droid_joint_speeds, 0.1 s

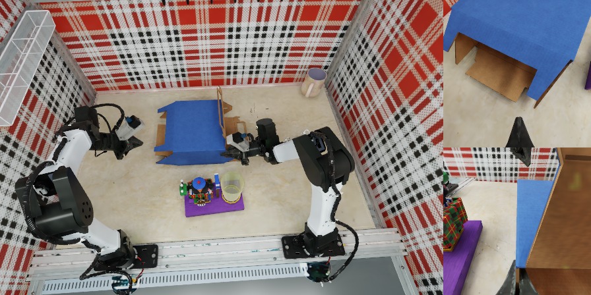R joints 19 115 50 29 -67 -37, 332 -29 91, 1 97 -24, 100 1 5, 2. L joints 13 94 68 -48 42 68, 358 270 150, 35 -61 -71, -88 -48 -2, 0. Camera -111 3 874, 51 -3 -86, -6 -100 0

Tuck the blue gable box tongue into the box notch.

[0.00, 0.01, 0.00, 0.01, 0.00, 0.00, 1.00, 0.00, -0.01, -0.02, 0.03, 0.00, -0.01, 1.00]
